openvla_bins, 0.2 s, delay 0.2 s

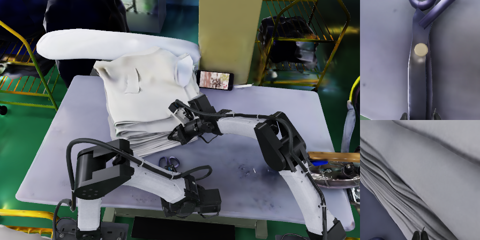R -34 65 1131, -76 31 57, 47 -34 82, 0. L -18 264 992, -16 18 97, 95 -24 20, 20. Camera 948, -1 -65 -76

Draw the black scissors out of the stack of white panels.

128 123 123 130 126 129 0 130 125 127 128 143 147 0
